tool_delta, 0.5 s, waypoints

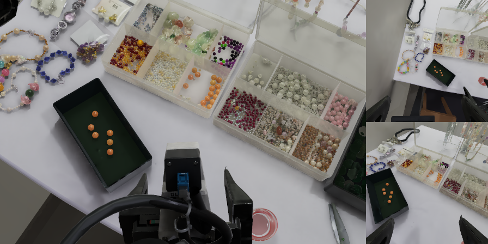R 5 500 109, 0 50 86, 100 -5 3, 85. L -174 288 210, 17 88 44, 94 -2 -33, 92. Camera 606, 0 94 34, 100 0 0

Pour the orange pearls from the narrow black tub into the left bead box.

R513439532533496482506 L500500500500500500500
